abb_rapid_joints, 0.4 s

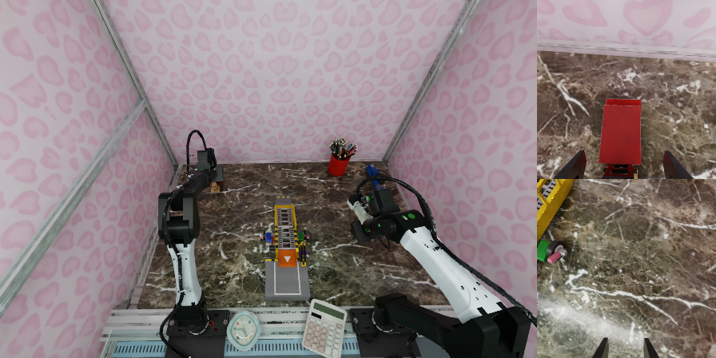R joints 12 64 55 -57 -3 -8, 248 -241 162, 39 14 -91, 34 -94 0, 28. L joints 1 125 96 -16 -2 -2, 589 324 97, 70 6 -71, 8 -100 -1, 61. Camera -122 59 876, 65 1 -76, -1 -100 -2
T_ROB_R: MoveAbsJ [11.6,63.6,55.5,-57.1,-2.7,-7.7], vmax, fine, tool0;
T_ROB_R: g_MoveTo 28.4;
T_ROB_L: MoveAbsJ [1.5,125.4,96.5,-15.6,-2.4,-2.0], vmax, fine, tool0;
T_ROB_L: g_MoveTo 61.1;

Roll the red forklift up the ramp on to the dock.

T_ROB_R: MoveAbsJ [11.6,63.6,55.5,-56.7,-2.7,-7.8], vmax, fine, tool0;
T_ROB_R: g_MoveTo 27.6;
T_ROB_L: MoveAbsJ [1.8,127.1,98.0,-16.1,-1.8,-1.2], vmax, fine, tool0;
T_ROB_L: g_MoveTo 61.6;
